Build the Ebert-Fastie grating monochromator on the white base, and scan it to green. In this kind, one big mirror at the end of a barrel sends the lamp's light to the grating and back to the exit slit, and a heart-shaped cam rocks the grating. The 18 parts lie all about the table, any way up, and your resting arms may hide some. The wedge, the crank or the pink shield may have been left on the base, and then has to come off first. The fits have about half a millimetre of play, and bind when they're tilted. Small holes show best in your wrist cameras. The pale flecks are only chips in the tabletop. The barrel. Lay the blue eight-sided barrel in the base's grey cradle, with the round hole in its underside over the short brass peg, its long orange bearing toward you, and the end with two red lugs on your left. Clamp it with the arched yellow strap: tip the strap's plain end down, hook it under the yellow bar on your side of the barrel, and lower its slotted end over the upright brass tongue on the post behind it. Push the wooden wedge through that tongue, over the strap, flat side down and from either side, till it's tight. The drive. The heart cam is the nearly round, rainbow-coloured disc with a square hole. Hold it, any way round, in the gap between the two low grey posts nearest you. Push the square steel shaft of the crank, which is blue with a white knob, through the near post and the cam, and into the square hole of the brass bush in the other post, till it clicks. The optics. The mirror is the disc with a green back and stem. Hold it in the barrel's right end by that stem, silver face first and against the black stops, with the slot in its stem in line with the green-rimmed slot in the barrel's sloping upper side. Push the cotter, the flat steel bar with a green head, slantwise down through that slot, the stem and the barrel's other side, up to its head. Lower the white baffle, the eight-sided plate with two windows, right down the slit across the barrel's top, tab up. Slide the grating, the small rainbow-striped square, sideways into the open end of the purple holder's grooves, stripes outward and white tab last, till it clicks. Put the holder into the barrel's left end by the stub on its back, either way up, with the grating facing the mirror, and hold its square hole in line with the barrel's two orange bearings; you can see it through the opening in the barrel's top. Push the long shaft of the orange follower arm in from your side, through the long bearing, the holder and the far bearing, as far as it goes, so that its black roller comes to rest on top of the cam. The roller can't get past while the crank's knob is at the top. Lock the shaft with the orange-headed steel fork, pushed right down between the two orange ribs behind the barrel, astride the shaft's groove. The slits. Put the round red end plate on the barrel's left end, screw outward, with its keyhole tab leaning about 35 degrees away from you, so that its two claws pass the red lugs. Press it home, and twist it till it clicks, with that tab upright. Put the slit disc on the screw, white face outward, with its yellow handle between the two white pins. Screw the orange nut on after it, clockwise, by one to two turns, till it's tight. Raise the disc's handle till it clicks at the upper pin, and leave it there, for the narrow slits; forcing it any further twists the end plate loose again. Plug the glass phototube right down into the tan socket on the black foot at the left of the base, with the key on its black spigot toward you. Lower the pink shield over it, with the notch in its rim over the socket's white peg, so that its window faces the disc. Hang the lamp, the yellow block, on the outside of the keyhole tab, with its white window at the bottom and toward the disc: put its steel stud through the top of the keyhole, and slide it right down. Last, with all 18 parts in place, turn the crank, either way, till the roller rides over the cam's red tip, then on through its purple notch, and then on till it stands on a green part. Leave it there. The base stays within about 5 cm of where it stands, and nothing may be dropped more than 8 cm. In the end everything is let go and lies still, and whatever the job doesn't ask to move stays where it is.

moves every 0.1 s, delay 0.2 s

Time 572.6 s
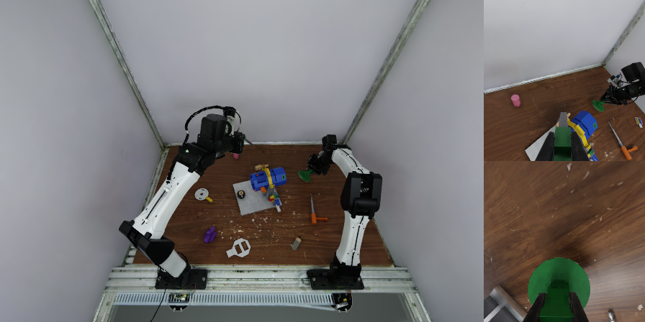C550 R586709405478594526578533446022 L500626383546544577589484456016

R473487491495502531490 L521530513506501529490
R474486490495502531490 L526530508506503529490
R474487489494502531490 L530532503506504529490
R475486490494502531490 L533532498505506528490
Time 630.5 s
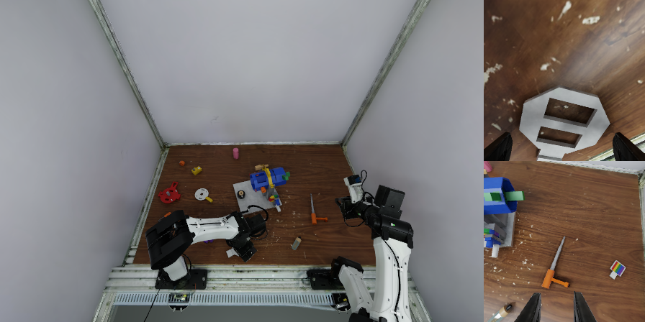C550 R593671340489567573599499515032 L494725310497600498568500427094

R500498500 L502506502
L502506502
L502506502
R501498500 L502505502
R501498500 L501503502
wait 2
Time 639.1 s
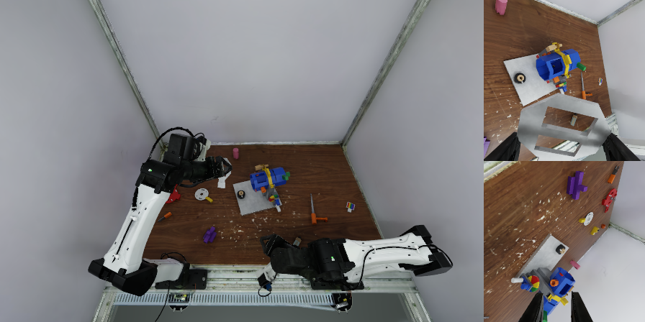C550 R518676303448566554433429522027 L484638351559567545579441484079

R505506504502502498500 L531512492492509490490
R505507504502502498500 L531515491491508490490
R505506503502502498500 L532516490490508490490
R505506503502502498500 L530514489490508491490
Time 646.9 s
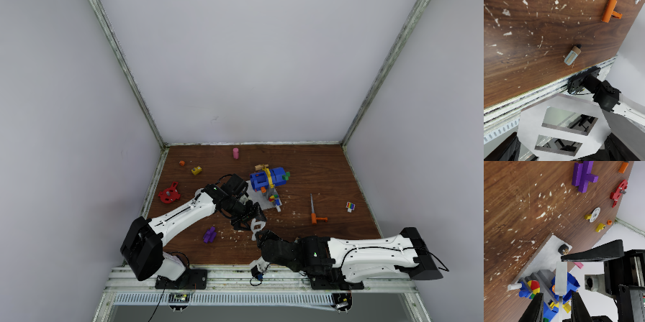C550 R515685311452566558432430523027 L514687322568570477573434517079

R496500497
R496500497
R497499497
R497499497
R497499498
R497499498
R497498498
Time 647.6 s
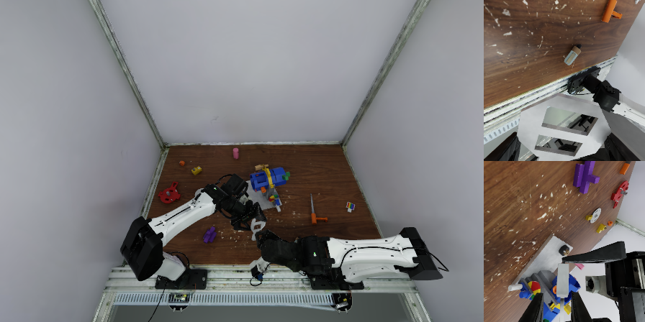C550 R515685311452566558432431523027 L514687322568570477573434517079

R497498498
R497498498
R497498498
R497498498
R497498499
R498498499
R498498499
R498498500
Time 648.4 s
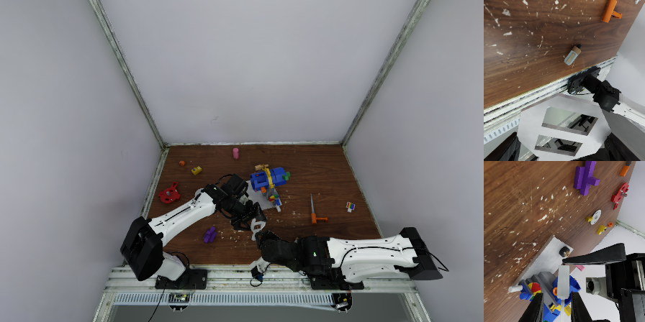C550 R515686311452567557432431523027 L514687322568570477573434517079

R498497500
R498498500
R498497500
R498497500
R498497500
R498497500
R498497500
R498498500
R498498500
R498497500
R499498500
R499498500
R499498500
R499498500
R499498500501499501473
R499498500501499501473
R500499500500500501491
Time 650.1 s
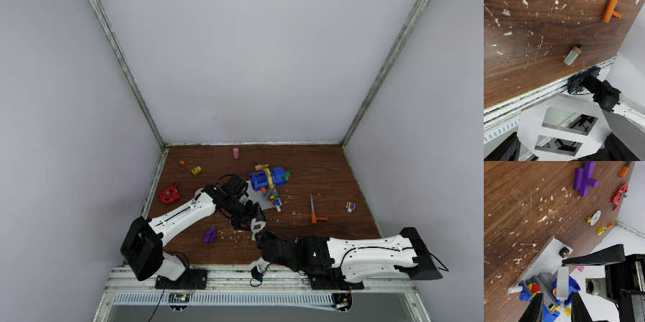C550 R514685311451566556432430523018 L514687322568570477573434517079

R501499500500500500492
R501499500500500500492
R501499500500500500492
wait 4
L500500500501500500514
L500500501501500500509
L500500501500500500506
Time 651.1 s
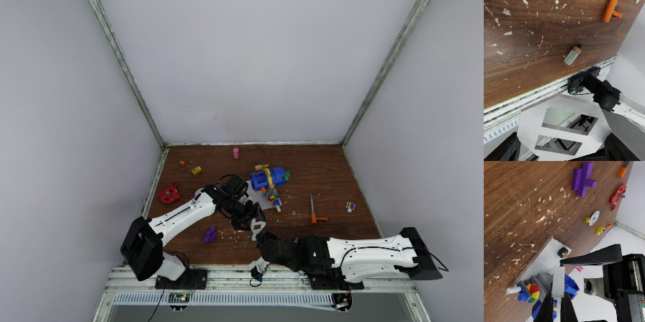C550 R514685311450566556432430522009 L514687322568570477574434517080

hold
hold
hold
hold
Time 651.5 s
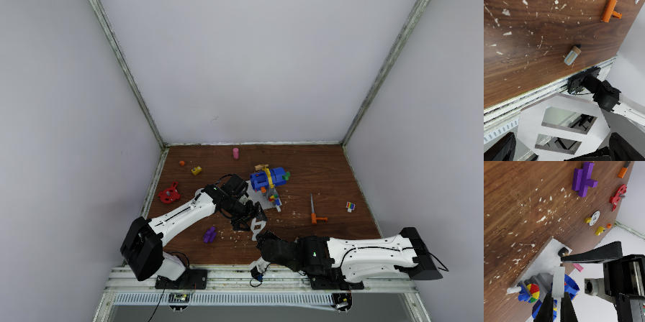C550 R514685310451566556432430522009 L514687322568570477573434517087

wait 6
R510495508496507500492 L493493502
R521490515492513500492 L486487504
R526488521489519501492 L481480506
R527491522487521502492 L478476506
R524496519486521503492 L477479510507503499500
R521499518485521504492 L476483516512504499500
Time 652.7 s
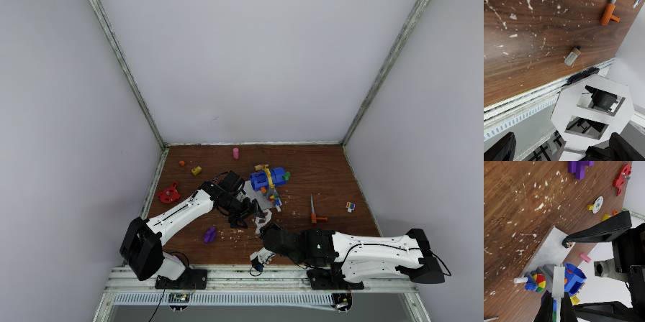C550 R519680316456568558438430535009 L511684324568570477573435519087

R517498517486521505492 L481494521518505500500
R513497517486521507492 L488502526523506501500
R510497517486521508492 L494508529526506502500
R509497517487521508492 L496511534529506502500
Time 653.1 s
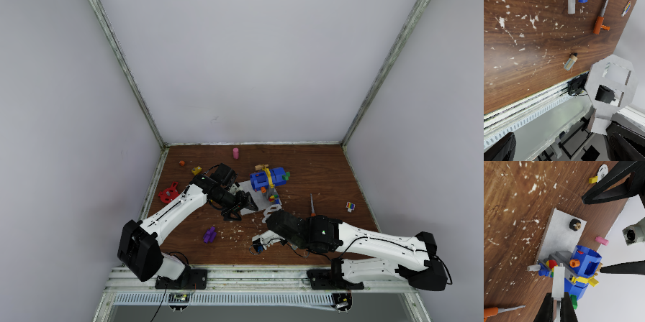C550 R525675323464572559454431556009 L505680330569571483573432512087

R507496517487520509492 L497514537530504502500
R505495517488520510492 L498516539530503503500
R504495518488520511492 L499514541531503503500
R503494519489520512492 L500510543532502502500
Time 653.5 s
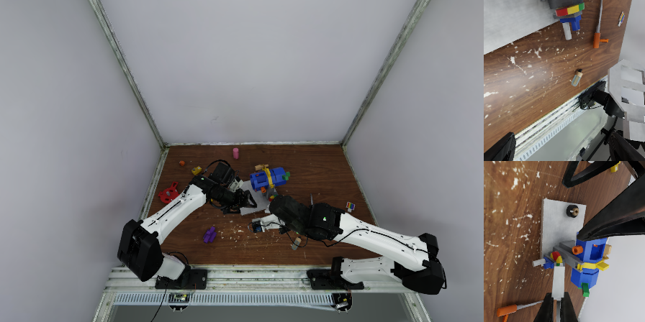C550 R528671330469575559476434571009 L504684337567574496573433492087

R502494520489520513492 L500510544532501503500
R501493521490520514492 L500509544532501503500
R500493521490520514492 L500507545533500503500
R500492522490520515492 L501506546533500503500
